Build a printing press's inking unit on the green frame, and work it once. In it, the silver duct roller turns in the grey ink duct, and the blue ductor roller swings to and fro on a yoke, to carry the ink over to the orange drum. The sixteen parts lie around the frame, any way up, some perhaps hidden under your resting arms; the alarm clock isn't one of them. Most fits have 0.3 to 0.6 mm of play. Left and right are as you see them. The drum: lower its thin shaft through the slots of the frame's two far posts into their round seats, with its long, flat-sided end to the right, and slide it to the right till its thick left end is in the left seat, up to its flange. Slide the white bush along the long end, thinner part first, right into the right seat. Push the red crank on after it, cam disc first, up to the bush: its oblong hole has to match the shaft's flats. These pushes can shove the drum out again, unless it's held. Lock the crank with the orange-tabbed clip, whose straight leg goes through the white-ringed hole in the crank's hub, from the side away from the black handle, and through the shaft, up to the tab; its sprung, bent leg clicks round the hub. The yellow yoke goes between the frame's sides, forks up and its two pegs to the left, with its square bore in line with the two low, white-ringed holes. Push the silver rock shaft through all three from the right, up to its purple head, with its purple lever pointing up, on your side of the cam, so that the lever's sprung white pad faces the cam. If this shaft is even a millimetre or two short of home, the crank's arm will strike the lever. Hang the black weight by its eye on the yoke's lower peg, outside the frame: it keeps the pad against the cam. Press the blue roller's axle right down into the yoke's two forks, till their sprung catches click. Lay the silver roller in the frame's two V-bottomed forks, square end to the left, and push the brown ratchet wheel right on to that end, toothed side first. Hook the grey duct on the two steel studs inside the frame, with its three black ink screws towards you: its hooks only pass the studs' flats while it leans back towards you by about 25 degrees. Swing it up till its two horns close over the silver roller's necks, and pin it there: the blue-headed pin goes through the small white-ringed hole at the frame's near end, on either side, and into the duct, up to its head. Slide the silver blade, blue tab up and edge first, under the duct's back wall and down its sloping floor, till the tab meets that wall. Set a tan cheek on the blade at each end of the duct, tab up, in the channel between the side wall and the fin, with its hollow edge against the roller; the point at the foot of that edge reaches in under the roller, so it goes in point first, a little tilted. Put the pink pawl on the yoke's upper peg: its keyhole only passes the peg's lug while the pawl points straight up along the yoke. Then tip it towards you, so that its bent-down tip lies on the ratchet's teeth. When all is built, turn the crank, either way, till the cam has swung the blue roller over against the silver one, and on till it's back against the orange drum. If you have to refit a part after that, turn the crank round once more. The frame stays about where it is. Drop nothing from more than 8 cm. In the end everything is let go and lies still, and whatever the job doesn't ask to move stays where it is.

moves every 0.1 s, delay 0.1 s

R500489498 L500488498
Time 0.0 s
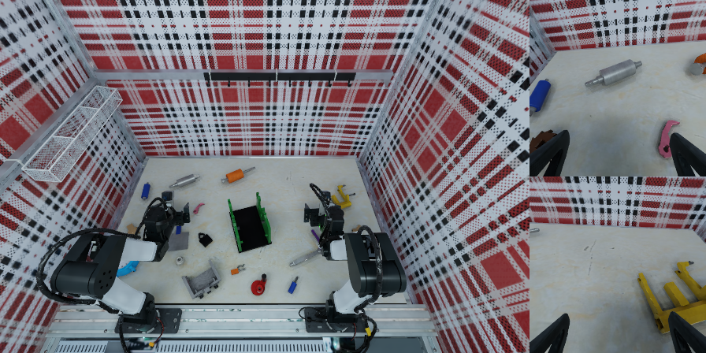C550 R554701379496536593600497505094 L408700380494533594600509503094

R500477496 L500477496
R500463494 L500462494
R500453494 L500453494
R500459487495501500500 L501460487494500499500
R501471479487501500500 L502473478486500499500
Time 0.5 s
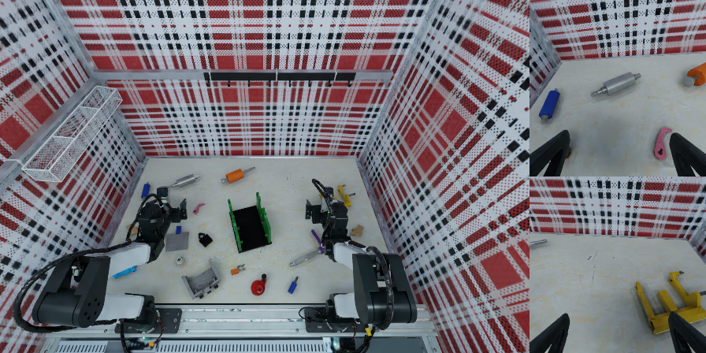C550 R554687377496533594600497505094 L408685378495530595600509503094

R502485469478502500500 L503487468477500498500
R502495462472503500500 L503497462472500497500
R502503457469503500500 L503505458468499497500
R502506453467504500500 L503508454467499496500
R502506451467504500500 L504507452466500496500
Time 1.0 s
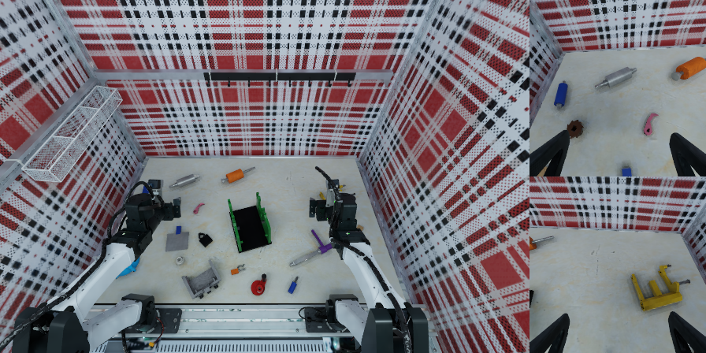C550 R555677366497553585600498504094 L409676368496551586600507501094

R502503451468504500500 L503504451468500496500
R502504461476503500500 L503504461476500497500
R502503463478503500500 L503504463478500497500
R502502466481503500500 L504503466480500497500
R502496470483503500500 L504496470483500497500
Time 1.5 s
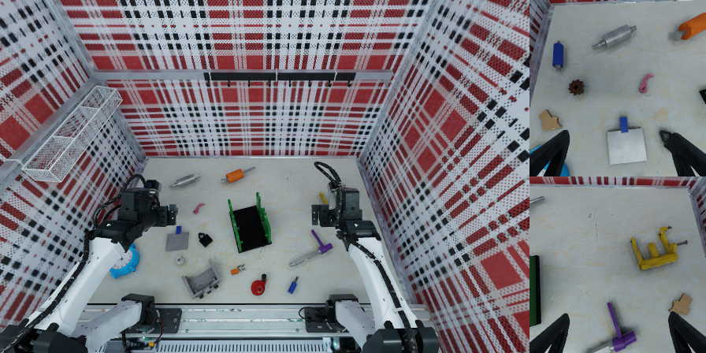C550 R555676354499575566600499502094 L409676355496574567600505501094

R501494476486503500500 L504495476486500497500
R501497478488502500500 L503499478487500498500
R501499481489502500500 L503500481489500498500
R501498483491502500500 L503498483490500498500
R501495486492502500500 L503496485492500498500
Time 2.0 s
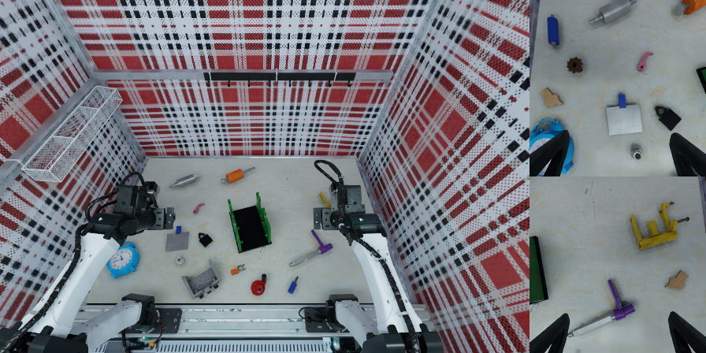C550 R555675347500584555600500501094 L409674349497582557600503500094

R501494486493502500500 L503495486492500498500
R501494487493502500500 L503495486492500498500
R500495489495502500500 L503496489494500498500
R500497492496502499500 L503497492496500498500
R500497495 L503498495
